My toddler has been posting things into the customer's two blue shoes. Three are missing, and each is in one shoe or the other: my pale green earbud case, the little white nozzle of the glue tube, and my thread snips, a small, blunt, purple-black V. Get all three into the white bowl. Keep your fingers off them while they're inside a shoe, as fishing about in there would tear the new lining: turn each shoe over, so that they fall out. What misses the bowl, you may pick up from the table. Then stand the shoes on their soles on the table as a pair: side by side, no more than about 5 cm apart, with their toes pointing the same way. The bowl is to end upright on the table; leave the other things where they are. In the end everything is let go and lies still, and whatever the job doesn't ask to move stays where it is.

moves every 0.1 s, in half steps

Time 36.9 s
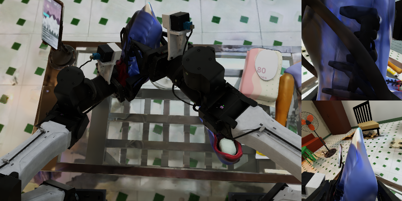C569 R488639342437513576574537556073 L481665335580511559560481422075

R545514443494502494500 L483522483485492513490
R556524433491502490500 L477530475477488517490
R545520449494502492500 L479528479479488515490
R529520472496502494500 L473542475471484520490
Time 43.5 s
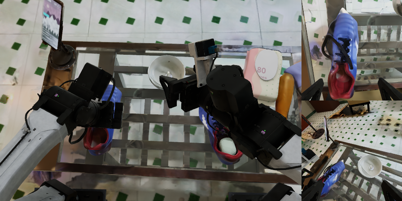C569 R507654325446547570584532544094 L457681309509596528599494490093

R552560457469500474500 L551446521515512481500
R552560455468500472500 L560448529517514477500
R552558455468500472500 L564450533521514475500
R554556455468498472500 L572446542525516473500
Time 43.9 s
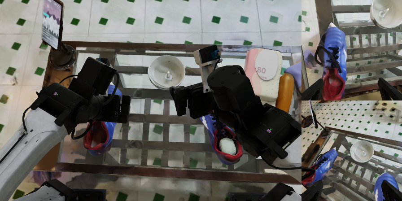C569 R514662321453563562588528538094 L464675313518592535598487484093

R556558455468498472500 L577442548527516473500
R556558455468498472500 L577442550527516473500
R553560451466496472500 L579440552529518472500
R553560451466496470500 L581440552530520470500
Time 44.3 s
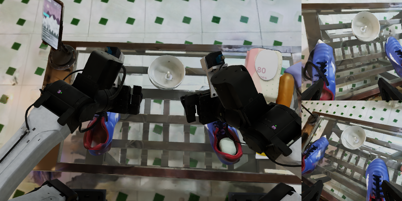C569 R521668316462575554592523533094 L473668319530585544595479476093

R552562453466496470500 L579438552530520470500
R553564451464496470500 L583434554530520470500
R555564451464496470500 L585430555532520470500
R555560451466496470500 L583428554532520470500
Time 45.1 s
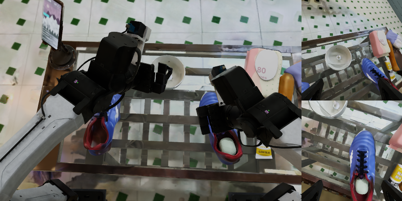C569 R534683308481593531596510528094 L492657332553564556584467457093

R551572449469496474500 L583418550536522468500
R553576449469496474500 L581418548536520470500
R544562456473496477500 L562428535529518474500
R534540464481496483500 L554432529527516477500
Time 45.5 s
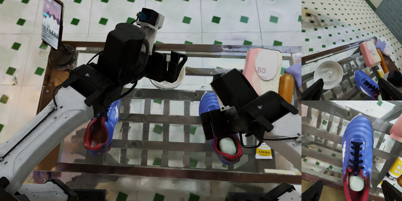C569 R538690305488597521596506527094 L501652338563552558578464448093

R526526469487496487500 L547436525525516479500
R524522469487496489500 L547440525525514481500
R524520469487496489500 L543444522523514483500
R524520471487496489500 L537448516521512485500
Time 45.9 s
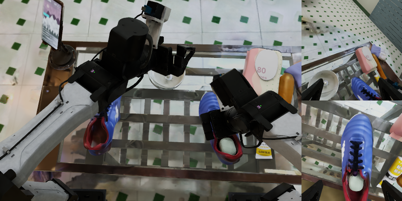C569 R538691304489597521596505527094 L505649341567544559574463443093

R524520471487498489500 L533450514519512485500
R521516475489498491500 L531452512519512487500
R515510481494498492500 L531454512517512487500
R507504490 L529456512517510487500
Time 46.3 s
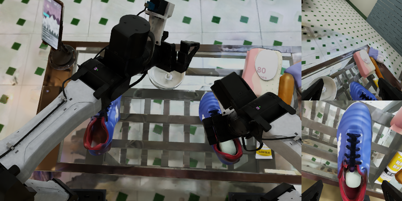C569 R541693301493598516596502528094 L508647343570540559571463440093

R504500496 L527458511515510487500
L522460507515510489500
L520462503514508491500
L516464503512508491500
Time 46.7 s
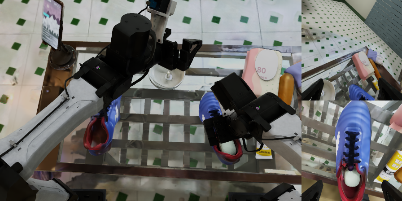C569 R541693301494599516596501528094 L509646344571538559570463439093

L514466503512508491500
L512468503512508493500
L512470503510506493500
L510474503510506493500
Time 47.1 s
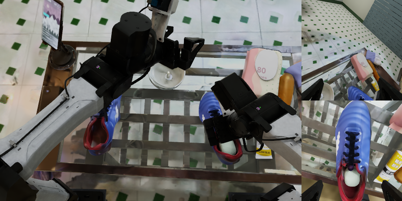C569 R541693301494599516596502528094 L510643344573535559568464437093

L506482502506504496500
L504494500
hold
hold
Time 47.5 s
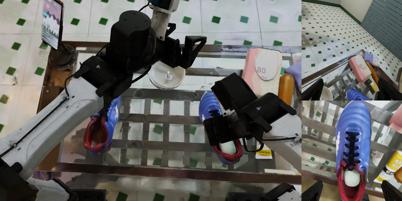C569 R541693301494599516596502528094 L511642344575532558566464435093

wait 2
R502530502
R504560502500502502500
R502556502
R495556512
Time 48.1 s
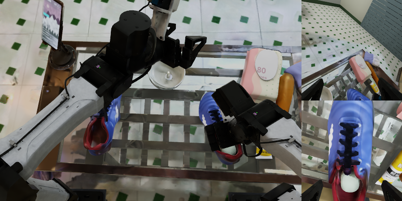C569 R543700299495599514596501528094 L511642344575532558566464435093

R487556521508500506500
R487568519506500506500
R489566517504500504500
R487540521506500506500
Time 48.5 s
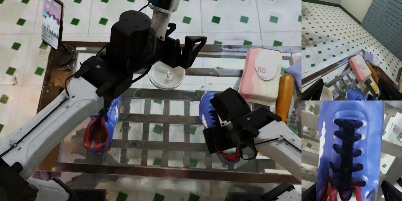C569 R543710299495599515596501528094 L511642344575532558566464435093

R487518521506500506500
R489506517506500504500
R493504512
R494504506500500502460
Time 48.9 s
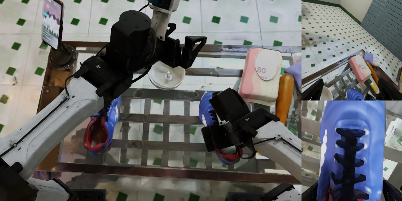C569 R542711301493598518596502528088 L511642344575532558566464435093

R496506504500500500460
R498506502500500500460
R498504502500500500460
R498504502500500500460
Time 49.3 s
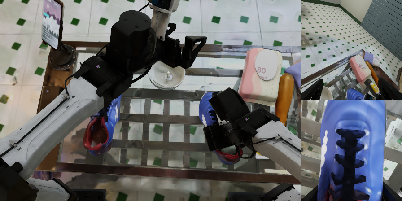C569 R542711301493598518596502528081 L511642344575532558566464435093

R498474502 L498500500500500500480
R498444502500498502490 L498500500500500500480
R498422504 L500500500500500500489
R493402518511498509490
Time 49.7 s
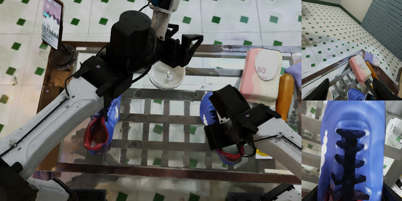C569 R542707301494599515596502528081 L511642344575532558566464435074

R488394531521496519490
R480404543529494526490
R475416553536492532490
R468424566542490536490
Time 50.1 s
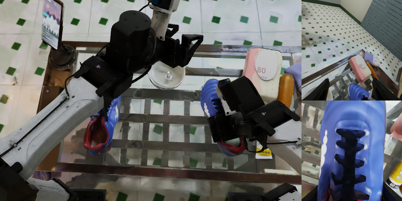C569 R541697306485596525596507528081 L511642344575532558566464435074

R460424578548490541490
R455422587555488545490
R453422587557488545490
R451416587559488547490
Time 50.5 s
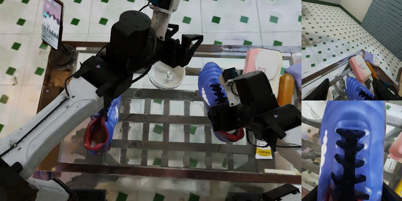C569 R538693315470587540593518531081 L511642344575532558566464435074

R447408591563486547490
R445398595567486548490
R445390599569486550490
R445384599571486550490
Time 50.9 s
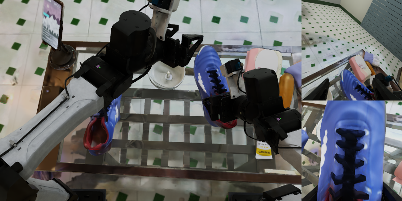C569 R534689325455572554589528537081 L511642344575532558566464435074

R447380599573486550490
R449380593569486548490
R452380583567488546490
R456378574562488541490
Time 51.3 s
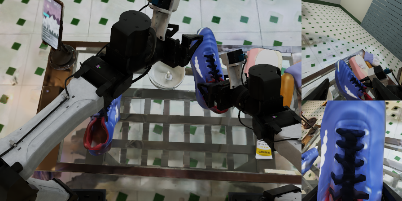C569 R530685336444553564583534544081 L511642344575532558566464435074

R465384556554490533490
R471386548552490529490
R474392541548492527490
R476400537545492526490
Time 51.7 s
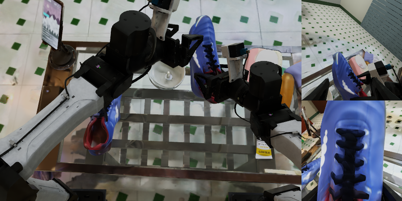C569 R527681341439540568579537549081 L511642344575532558566464435074

R478406533541492524490
R480404531541492522490
R482404529541492522490
R482404529541494522490
